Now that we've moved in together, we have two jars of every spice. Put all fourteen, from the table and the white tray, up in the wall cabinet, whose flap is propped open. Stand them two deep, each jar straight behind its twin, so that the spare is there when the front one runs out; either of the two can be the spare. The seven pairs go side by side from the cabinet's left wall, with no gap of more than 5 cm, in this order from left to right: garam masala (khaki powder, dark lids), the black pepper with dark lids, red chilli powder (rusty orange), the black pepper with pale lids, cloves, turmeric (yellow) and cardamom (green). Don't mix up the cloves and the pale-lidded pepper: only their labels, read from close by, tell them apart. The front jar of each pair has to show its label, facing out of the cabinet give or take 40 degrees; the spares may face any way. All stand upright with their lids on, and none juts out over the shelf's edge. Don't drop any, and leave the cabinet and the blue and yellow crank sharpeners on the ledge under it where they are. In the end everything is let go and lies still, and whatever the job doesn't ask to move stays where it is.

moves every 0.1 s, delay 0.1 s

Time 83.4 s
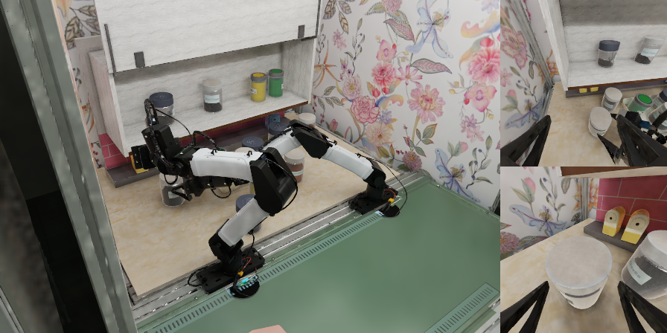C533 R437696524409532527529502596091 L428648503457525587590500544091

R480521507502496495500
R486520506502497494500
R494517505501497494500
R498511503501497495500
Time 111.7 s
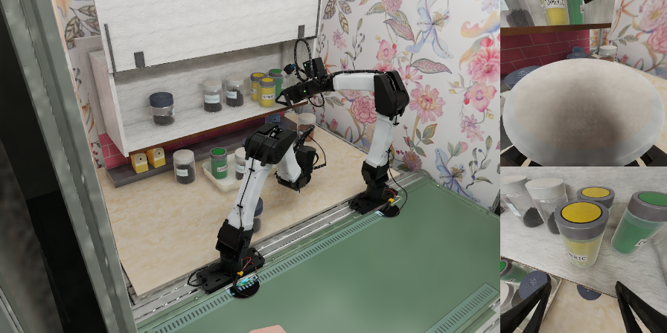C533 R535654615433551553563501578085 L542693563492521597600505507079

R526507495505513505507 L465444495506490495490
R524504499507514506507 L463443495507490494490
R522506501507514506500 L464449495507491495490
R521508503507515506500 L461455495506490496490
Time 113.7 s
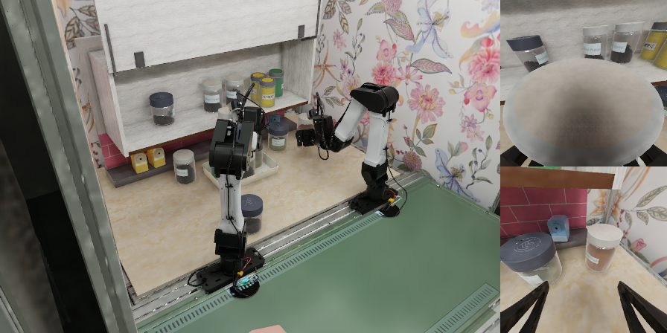C533 R562693615477530593597498525091 L480660560452524584587507548079

R512500503508512505500 L486458499511497498490
R510504502506511503500 L485458498512497498490
R509505500505509502500 L485457498512497498490
R508503500504508502500 L488457498513497498490
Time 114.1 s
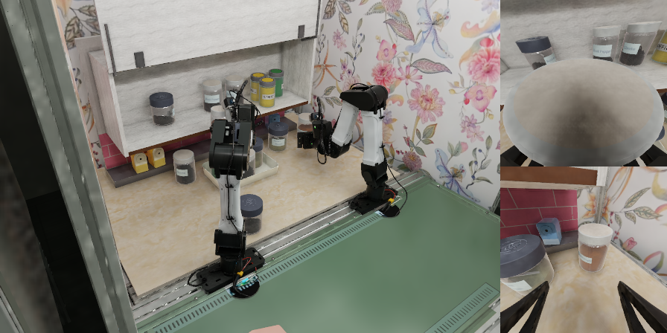C533 R565695616484524596599499516091 L475658560449525582586508551079

R508503500503507502500 L491457499513498498490
R507503499503507502500 L493457499513498498490
R507505499502506501500 L493457498513498498490
R506507498502506501500 L492458498513498498490
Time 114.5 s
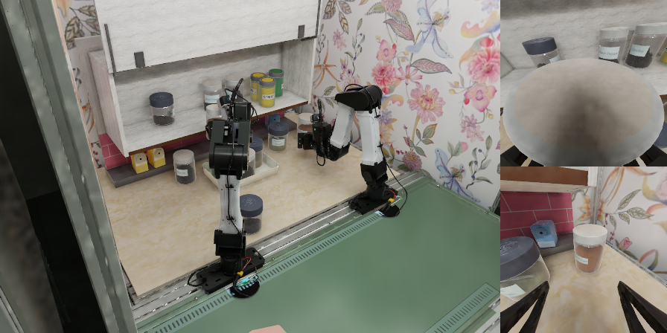C533 R566696617489521597599500512091 L471657560447525581584508553079

R506506498501506501500 L493459498513498498490
R505504498501505500500 L495459498513499498490
R504502498501504500500 L499459498514499498490
R503502498500503500500 L501460499514500498490
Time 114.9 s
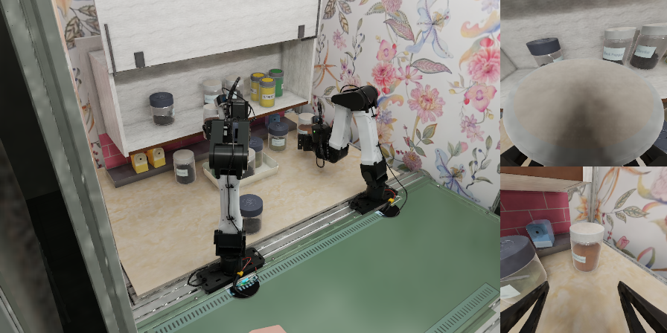C533 R567697617491519598600500509091 L469657560446526580584508554079

R503504498 L501460499514500499490
R502504498 L501460498514500499490
R502504498 L501460498514500499490
R502504498 L501462499513499498490
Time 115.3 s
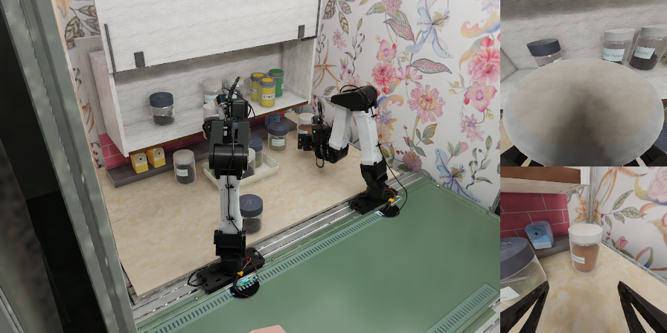C533 R567697617493519598600501507091 L469655559446525580584507554079

R502503499 L501471501511499499490
R501502499 L500485501506499499490
hold
L499506499
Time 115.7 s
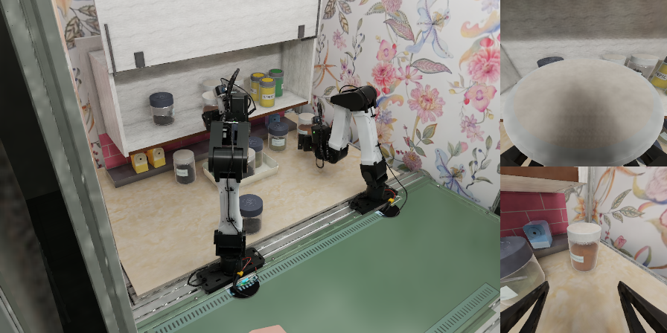C533 R568697616494519598600501506091 L469645560446515583584501555079

L500507499
L499506500
L499507500
L499506500
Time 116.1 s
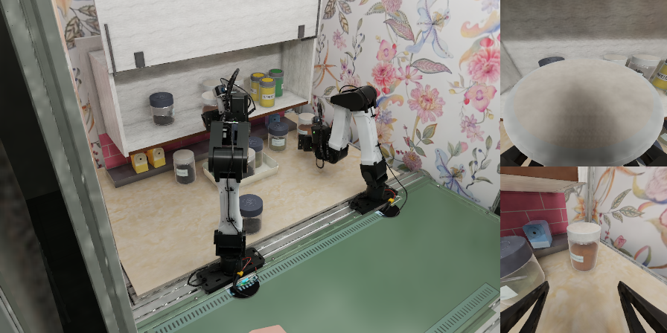C533 R568697616494519598600501506091 L469645559445515582583500555079

L500506500
L500506500
L501506500
L500505500
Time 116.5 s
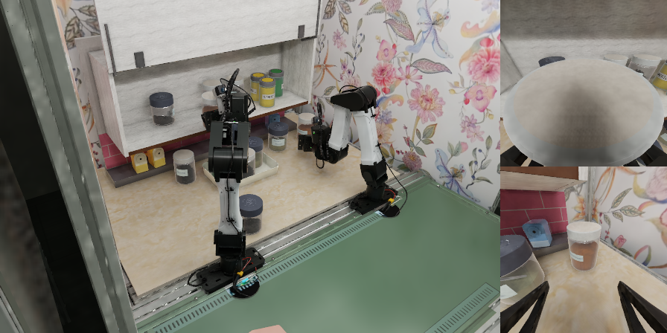C533 R568698616494519598600500506091 L469645559445516582583500556079

L500505500
L500504501
L501504501
L500504501
L500503501
L500503501
L500503501
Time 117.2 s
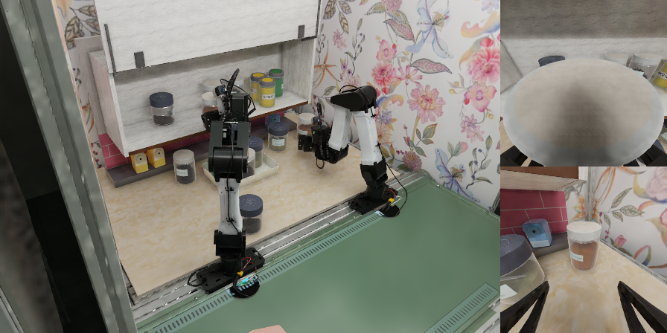C533 R568698616494519598600500506091 L469646559445516582583500556079

hold
hold
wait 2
R500501510 L492501512
R499503520 L485501525
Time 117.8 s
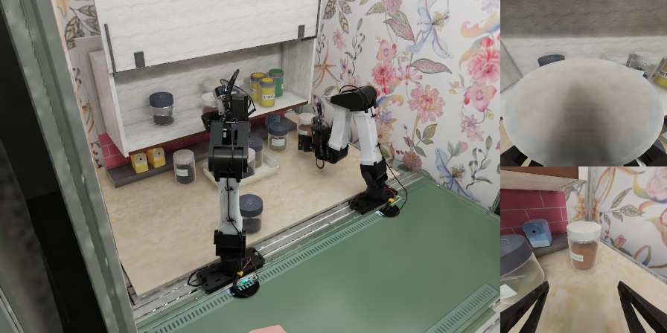C533 R568698616494520598600500506091 L469647560445517582583501556079

R499504529 L479499536
R499506533 L476491541504502500490
R499507532 L478485541506503501490
R498508529 L481482539506504501490
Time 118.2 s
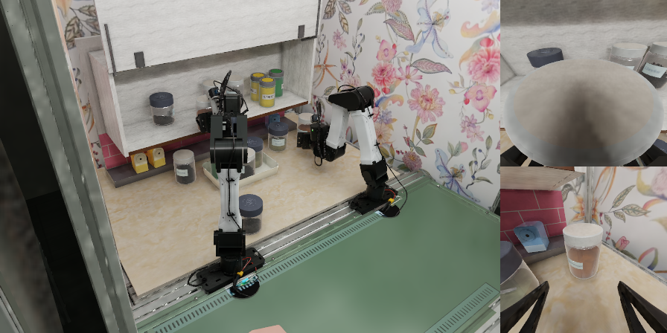C533 R568699624495519598600502505091 L461652569443521580582502558079

R497508529 L482484540505504501490
R497508530 L481486540504504502490
R498508529 L481488538503504502490
R499509529 L480492538502503502490
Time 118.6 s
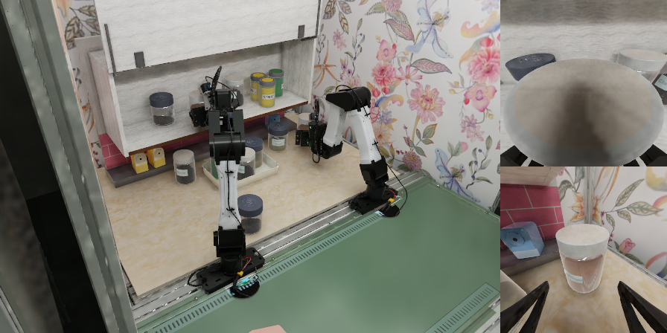C533 R567700632495519598600502505091 L453652581444519580582501557079

R499509529 L479493538502503502490
R499509529 L480494538502503501490
R499509528 L481496535501503501490
R500509527 L482498533501503501490
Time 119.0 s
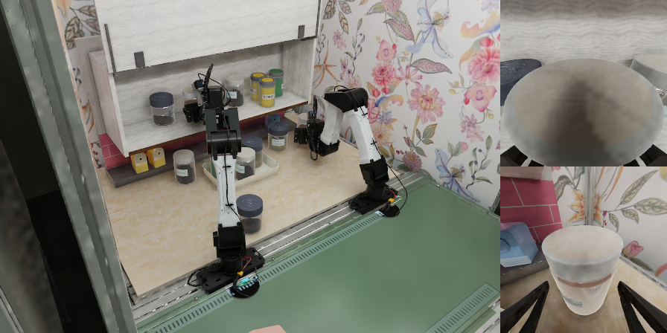C533 R566702641494519598600502505091 L446654593443519580582500558079

R500509522 L486498527501504502490
R501508518 L489498522501503502490
R501506512 L494500513501503502490
R501505508 L498505508500503502490
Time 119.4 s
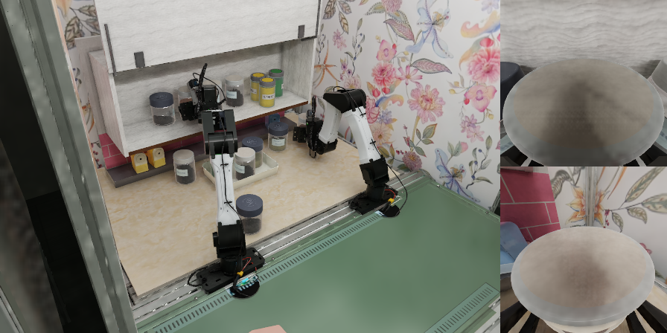C533 R566704646494519598600502506091 L440656600443518581582500557079

R501504506 L500506505500503501490
R502503506 L500508504500503501490
R502503506501500498469 L500508504499503501514
R502502505501500499469 L499508503499502501514
